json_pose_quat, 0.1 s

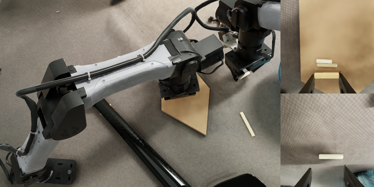R 302 -182 36, -20 -11 -97, 51 -86 -1, 51. L 236 9 38, -1 3 -100, 22 -98 -3, 38. Camera 8 -6 706, 32 17 -93, 7 -98 -16
{"right": {"position": [0.302, -0.182, 0.036], "rotation": [0.026, 0.958, 0.264, -0.110], "gripper": 0.051}, "left": {"position": [0.236, 0.009, 0.038], "rotation": [0.017, -0.994, -0.110, 0.002], "gripper": 0.038}}

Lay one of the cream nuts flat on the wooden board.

{"right": {"position": [0.301, -0.182, 0.036]}, "left": {"position": [0.234, 0.001, 0.037], "rotation": [0.008, -0.995, -0.097, 0.003], "gripper": 0.031}}
